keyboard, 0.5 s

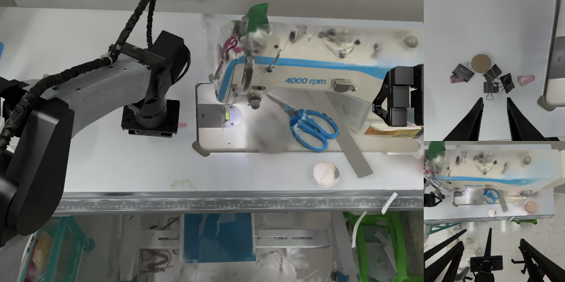R 290 371 285, -1 89 46, 100 0 3, 93. L -59 665 414, 1 98 20, 100 0 -4, 39. Camera 691, 7 86 51, 100 -9 0

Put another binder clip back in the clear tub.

-
